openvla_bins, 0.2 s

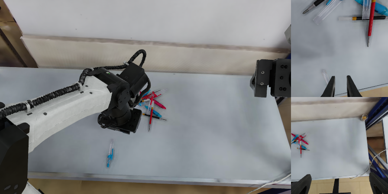R 274 -26 465, 4 3 100, 100 8 -4, 94. L -61 94 682, 7 48 87, 95 23 -20, 19. Camera 692, 0 -53 -85

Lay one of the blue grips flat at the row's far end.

128 128 128 128 128 128 255 148 90 154 127 144 174 50
